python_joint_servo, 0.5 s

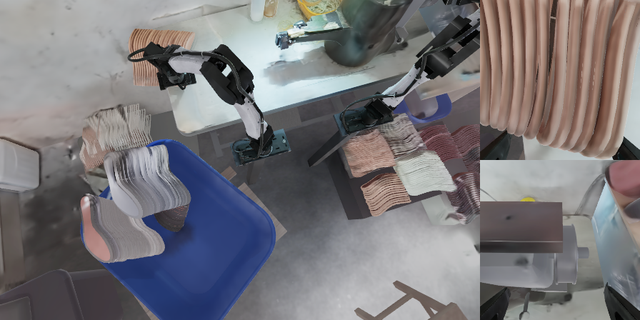R joints -65 93 96 -61 -48 -48, 274 -500 475, 83 0 -55, -1 -100 -1, 92. L joints 39 114 81 -43 10 41, 346 466 218, 29 2 -96, -4 -100 -3, 92. Camera -261 396 1181, 23 -8 -97, -28 -96 1
right.servo_j([-1.130, 1.618, 1.670, -1.061, -0.841, -0.842])
right.gripper.move(0.092)
left.servo_j([0.679, 1.987, 1.407, -0.751, 0.176, 0.709])
left.gripper.move(0.092)

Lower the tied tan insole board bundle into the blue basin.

left.servo_j([0.680, 2.073, 1.494, -0.803, 0.240, 0.816])
